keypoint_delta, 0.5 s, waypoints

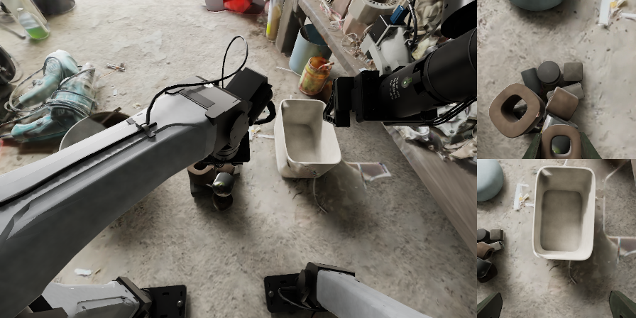R 211 247 231, -3 90 44, 100 1 5, 92. L -18 405 239, -3 94 35, 100 1 6, 32. Camera 557, 4 87 49, 100 -4 0

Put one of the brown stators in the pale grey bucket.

R500500500 L294476532484492514548493524
